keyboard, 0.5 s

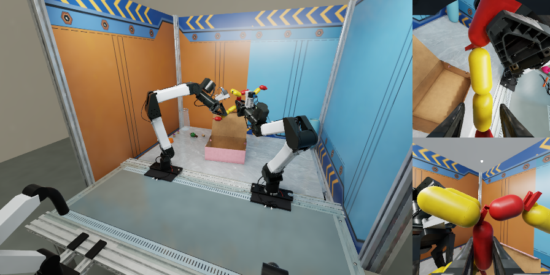R 187 240 1083, -44 -42 79, 88 -4 47, 26. L 106 309 1063, 79 60 -15, 7 -32 -94, 53. Camera 634, 0 39 92, 100 0 0

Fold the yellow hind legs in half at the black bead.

R> r1 k2 q2 j4 x26 L> a3 r2 s3 i2 l3 x41
